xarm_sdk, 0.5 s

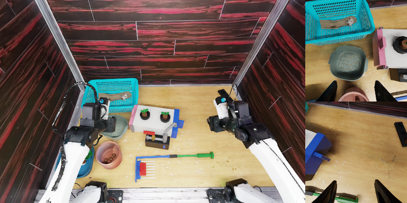R 292 -240 235, 68 14 -72, 21 -98 0, 59. L 294 265 236, 70 -9 -71, -13 -99 -1, 60. Camera -117 52 882, 63 0 -78, -1 -100 -1
right.set_servo_cartesian([291.8, -240.3, 235.1, -179.9, -44.2, 11.8])
right.set_gripper_position(522)
left.set_servo_cartesian([294.3, 265.4, 236.3, -179.4, -45.0, -8.2])
left.set_gripper_position(531)

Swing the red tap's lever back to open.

finish()
